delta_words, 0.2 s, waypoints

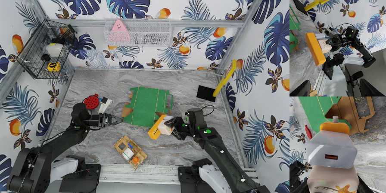R 119 761 319, -65 66 38, 50 75 -44, 58. L -132 688 324, 100 4 1, 4 -91 -41, 79. Camera 903, -1 83 56, 100 1 0

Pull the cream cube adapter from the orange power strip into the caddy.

R left 57 up 56 away 8 tipaway 16 ccw 13 tipleft 11 close 12 L right 12 up 15 near 6 tipaway 3 cw 2 tipright 2 open 1
